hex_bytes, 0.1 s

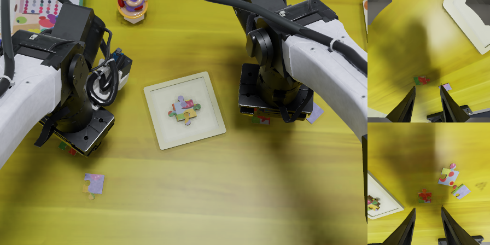R 116 814 280, 2 100 -3, 99 -2 -12, 45. L -165 810 242, -1 100 -4, 81 -2 -58, 45. Camera 853, -1 95 31, 100 2 0

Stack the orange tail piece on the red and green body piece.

80080180B8008008007EA7D97DC8097FA7F97B67FB
